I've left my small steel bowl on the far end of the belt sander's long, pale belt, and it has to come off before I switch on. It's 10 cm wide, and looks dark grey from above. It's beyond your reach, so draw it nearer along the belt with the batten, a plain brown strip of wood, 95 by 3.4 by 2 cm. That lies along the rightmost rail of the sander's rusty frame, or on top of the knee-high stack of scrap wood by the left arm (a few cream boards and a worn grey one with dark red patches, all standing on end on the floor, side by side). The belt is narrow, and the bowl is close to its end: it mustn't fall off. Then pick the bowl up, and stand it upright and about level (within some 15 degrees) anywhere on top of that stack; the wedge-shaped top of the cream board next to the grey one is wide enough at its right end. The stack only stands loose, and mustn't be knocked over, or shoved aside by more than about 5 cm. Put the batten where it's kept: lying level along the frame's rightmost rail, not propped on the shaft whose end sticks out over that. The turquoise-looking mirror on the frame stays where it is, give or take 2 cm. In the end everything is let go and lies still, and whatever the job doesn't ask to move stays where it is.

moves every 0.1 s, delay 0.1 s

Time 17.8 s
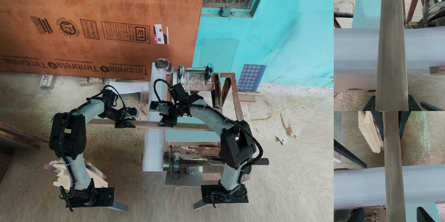C559 R491705357438578504510503599059 L459723361573568494495497400034

R490495505 L508477499502503495490
R491494505 L506477500502502494490
R492493505 L505477500502502494490
R492494505 L505477500502502494490
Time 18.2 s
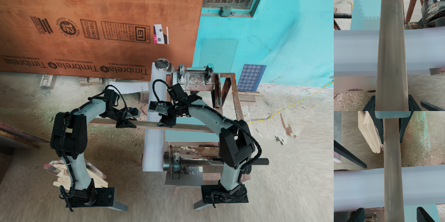C559 R490706357438578504510503599059 L460723361572569493494497400034

R492493505 L505477500502502494490
R493495504 L505478500502502494490
R496498502 L505480500502501494490
L504483500501501495490
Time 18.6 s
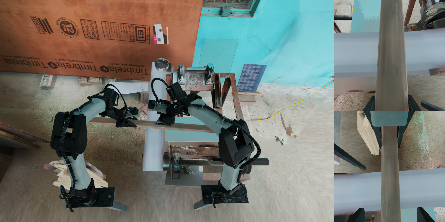C559 R488704358437577506510501599059 L461721361573568492492497400034

L503487499501500497490
L502489501
L501493501
L500496501
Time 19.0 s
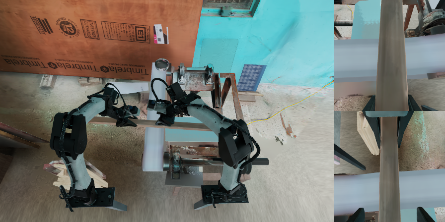C559 R488705358437577505510501599059 L462718361575565492492498400034

hold
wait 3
R499502500
R499504500
R498510500
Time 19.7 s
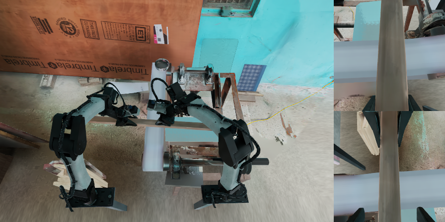C559 R488705358437577506510501599059 L462718361576565493492499400034

R497516499
R497523498
R498527496
R500528495498500498500
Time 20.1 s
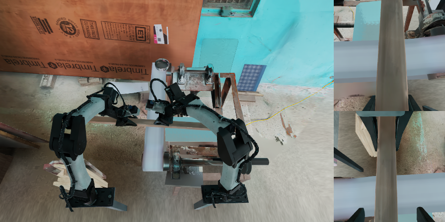C559 R486706360436576507510499600059 L462718361576565493492498400034

R500524495
R501521495
R501519495
R502520495497500498500
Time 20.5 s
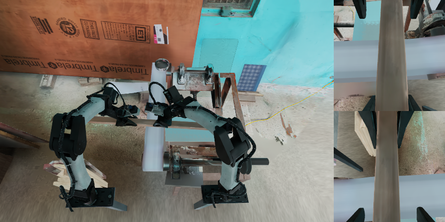C559 R485711360436576507509499600059 L462718361576565493492498400034

R503518494497501498500
R503518494497501498500
R504517493497500498500
R504515493497500498500
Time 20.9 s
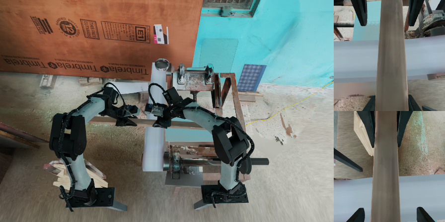C559 R484713360436576507510499600059 L462718361576565493492498400034

R505515493497500498500
R505514493497500498500
R505513492497500498500
R505513492497500498500
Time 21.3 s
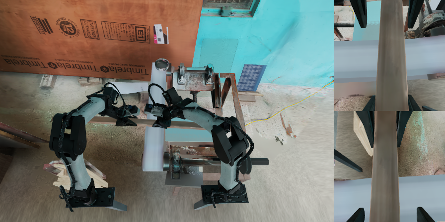C559 R484714360436576507510499600059 L462718361576565493492498400034

R505513492497500498500
R504510493497500498500
R502504497
R501502499
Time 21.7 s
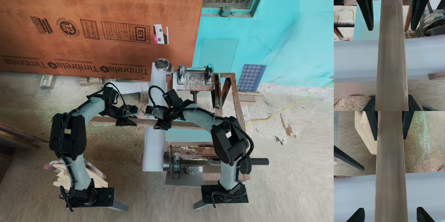C559 R485716358437577506510501600059 L462718361575565493492499400034

R501502499
R501501499
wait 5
R501501499500500500460
R501501499500500500460
R501501499500500500462
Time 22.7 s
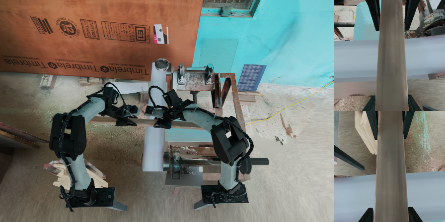C559 R485717358437577506510501600036 L462718361575565493492499400034

R500500498500500500467
R500500499500500500467
R501500499499500500467
hold
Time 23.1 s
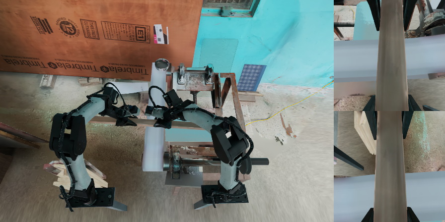C559 R485717359437577506510500600034 L462718361575565493492499400034

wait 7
R497493501501499502490 L500500499500500500524
R493486503503499505490 L500500500500500500524
R490480505505498507490 L500500500500500500521
R483467512509497512490 L496509499498500503500
R478461517512497514490 L494513499497500505500
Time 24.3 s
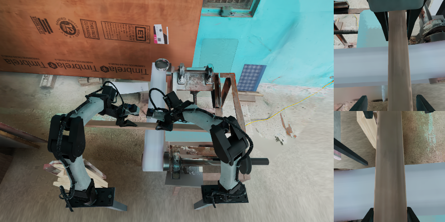C559 R487720356441581502511506599034 L463714361578562494491502400057

R478461518512497515490 L492512499497500505500
R478461518512497515490 L486504500497500505500
R478461518512497515490 L480497500497500505500
R478461518513497515490 L472486500497500505500
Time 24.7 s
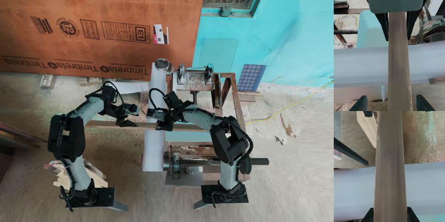C559 R487720355441581502511506599034 L463713361578562494491501400057

R478461518513497514490 L465478500498500505500
R479462517512497514490 L472484497497500504500
R486462517513498512490 L471484490496498504500
R493463518513499509490 L470481484496495503500
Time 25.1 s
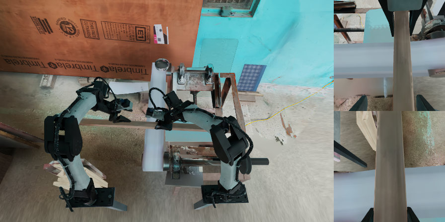C559 R486719357438579503510504599034 L455707364578562497495502400057

R509461521516501504490 L464476481497489502500
R523459523518503499490 L460475478497484501500
R522464521517503499490 L472488478494488501500
R531466523517505495490 L479496482492488500500
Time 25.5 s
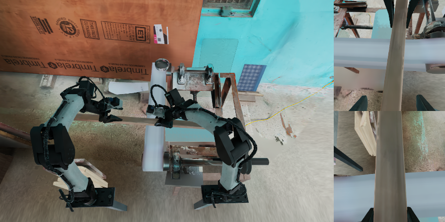C559 R487712359435576509510497599034 L445697361578562509506507400057

R536471522516506492490 L483501485491488499500
R543473522517507490490 L480500484492486499500
R536477519515507491490 L482498491495488500500
R537474519516507490490 L486499500498488499476
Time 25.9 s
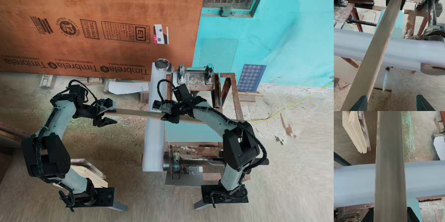C559 R496705364439577519514487598034 L439694356578561516518502402057

R538473518516507489490 L489504506498487498476
R543471519516508487490 L488507509498485498488
R537475518514507489490 L489505510499488499500
R539470521515508488490 L492506517501487498500
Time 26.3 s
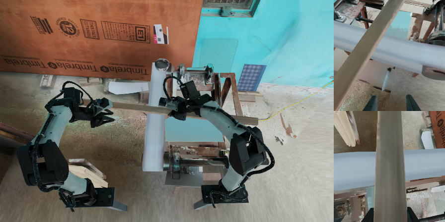C559 R505700367445579529517477596034 L437694356577559524530500404034

R539465522516508486490 L494509524501486497500
R542458523518508484490 L495512528501484496500
R545453524520509483490 L496511533503483496500
R547451524520509482490 L497509535504483496500
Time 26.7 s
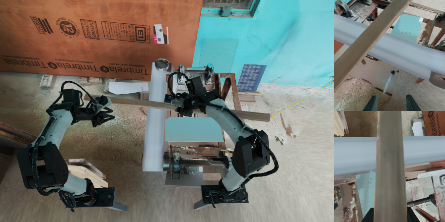C559 R513695371455581537518468593034 L436696361576556534541499409034

R547453523519509481490 L496507536505482497500
R547454523519510481490 L497506538506482497500
R548454522519510480490 L496508539506481498500
R549453521519510480490 L494508540507480499500
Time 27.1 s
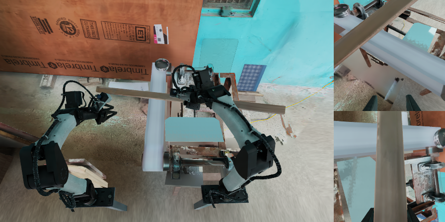C559 R523684376466581548517455587034 L437698369574550545554497416034

R550450521519511480490 L493509541507479499500
R551447521520511480490 L493511543506479499500
R551446520520512480490 L492513543505478499500
R553446520520512479490 L491515544505478498500
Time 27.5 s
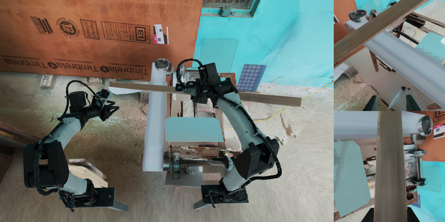C559 R532675380479579558513444582034 L438699377569544558565498424034

R555447519519513478490 L490516542505478498500
R551452516517512480490 L490513538505480499500
R552453516517513479490 L489510532505482500500
R553454517516513478490 L489508527505484501500
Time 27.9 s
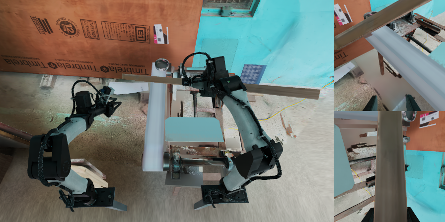C559 R542666384491574566508434575034 L438702385562540567575496434034

R549457515515512479490 L489509522504486501500
R550457516515513479490 L490511518502489502500
R549462517514513480490 L490512514501491502500
R547465517513513481490 L490511512501492503500
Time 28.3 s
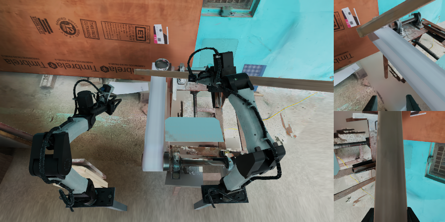C559 R551657386502569572501428569034 L438701388558537572579496439034

R541470516512512484490 L491511512502493503500
R537472516511512485490 L491511511502493504500
R534475516511512486490 L492510509501494503500
R532474516511512487490 L494506506501495502500
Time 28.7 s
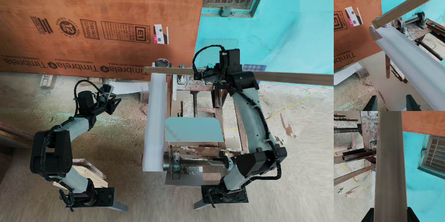C559 R558653388510565575496425566034 L437703390555538574581497441034

R532476516511512488490 L496501504501497502500
R531476517511512488490 L498500502
R529476517511512489490
R529476517511512489490
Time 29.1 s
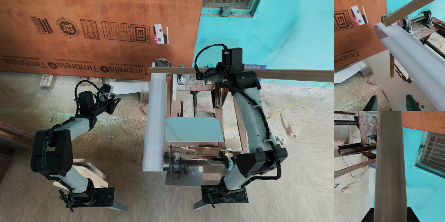C559 R561652388513564576492425565034 L435704391552538577583499444034

R529475518512512490490
R529476517512512490490
R527476517512512491490
R525477517512512491490
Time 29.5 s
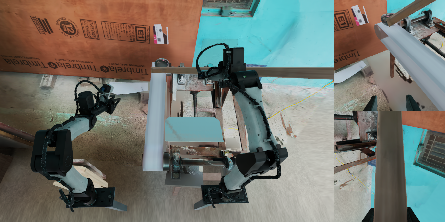C559 R563651388515563576490425565034 L435704391552538577583499444034

R523477517512512492490
R522477517512512493490
R522477517512512493490
R522477516512512493490
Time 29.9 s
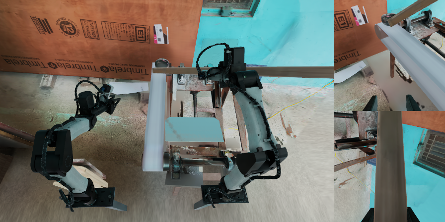C559 R563651389516563576489425565034 L435704391552538577583499444034

R521478514511512494490
R519480511510511494490
R516483507508509495490
R512488504506507497490
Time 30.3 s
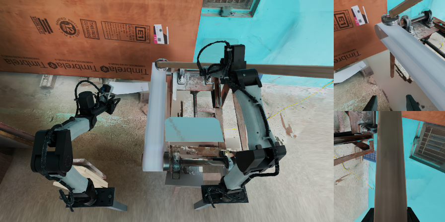C559 R566648392522558578490421561034 L435704391552538577583499444034

R508492502504505498490
R505496500502503499490
R502499499
hold
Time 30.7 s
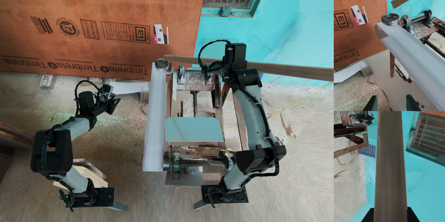C559 R569645393528554580490419558034 L435704391552539576583499444034

hold
hold
hold
hold
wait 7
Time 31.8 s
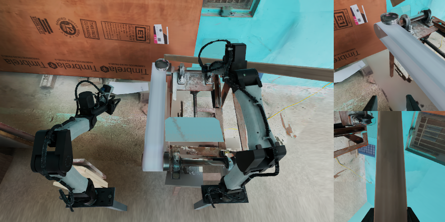C559 R569645393528553580491419558034 L435704391552539576583499444034

R497503501
R496504503499498500490
R491508508498498500490
R486512513497497499490
R483517519496496499490
R481521523495496499490
R482521523495496499490
R485518520496497499490
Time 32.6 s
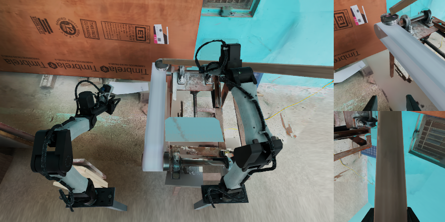C559 R566651397527557577490422561034 L435704391552539576583499444034

R489514515496497499490
R491512512496497498490
R492513507494497497490
R493515503493497497490
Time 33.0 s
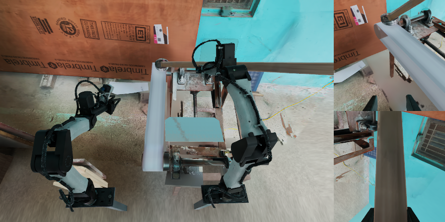C559 R565655401527559576489423563034 L435704391552539576583499444034

R493517499491496496490
R494519496490496495490
R494522492488495495490
R493524488486494495490
R493527484485493494490
R493530479483493494490
R493531474481492494490
R493532468480492493490
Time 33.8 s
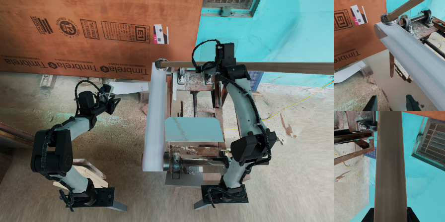C559 R565655401527559576490423564034 L435704391552539576583499444034

R493530461480491493490
R493528455479490492490
R493526450479490492490
R494525449479489492490
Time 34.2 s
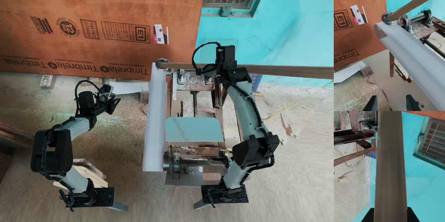C559 R565656397527560576490424564034 L435704391552539576583499444034

R493525448478489492490
R494525448478489492490
R493526448478489491490
R493526447479489491490
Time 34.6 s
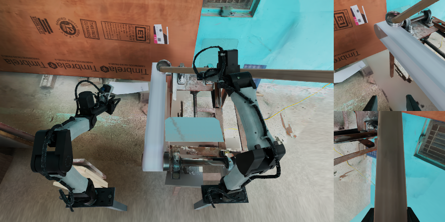C559 R565654389526561575489425565034 L435704391552539576583499444034

R493526447479489491490
R493526447479489492490
R493526448479489492490
R493527448479489492490
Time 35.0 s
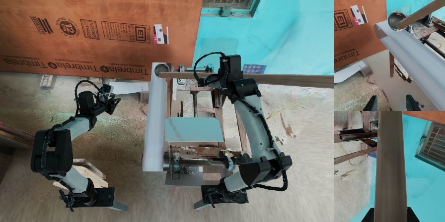C559 R564652380524562575487426566034 L435704391552539576583499444034

R494527448479489492490
R495528448479489491490
R496528447479489491490
R497529447479489491490
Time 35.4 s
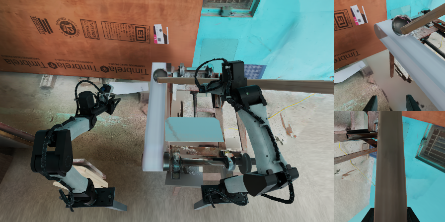C559 R563651371522563575485427566034 L435704391552539576583499444034

R498530447479489491490
R499530447479489491490
R500531447479489491490
R500531447480489491490
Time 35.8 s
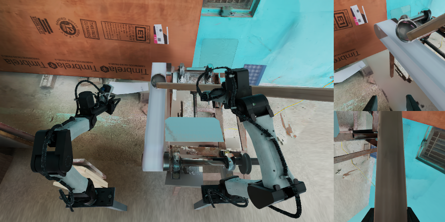C559 R563650362521563575483427566034 L435704391552539576583499444034

R500532447480489491490
R501532448480489491490
R501533448480489491490
R501534449480489491490
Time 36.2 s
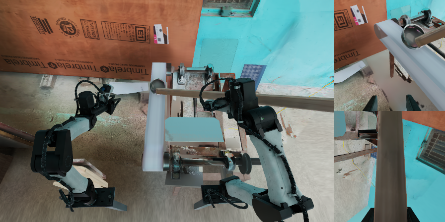C559 R565649352519563575481427566034 L435704391552539576583499444034

R502534449480489491490
R502534449480489491490
R503535450481489491490
R503536450481488491490
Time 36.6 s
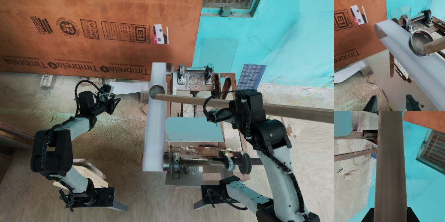C559 R566649342517562576480426565034 L435704391552539576583499444034

R504537450481488491490
R503538450482488491490
R502539453482488491490
R502539454482488491490
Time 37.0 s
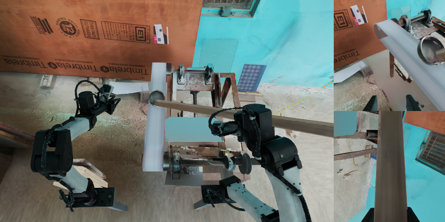C559 R568651331514561578478425563034 L435704391552539576583499444034

R504540458482489491490
R504540460483489491490
R504541462483489491490
R503540462483488491490
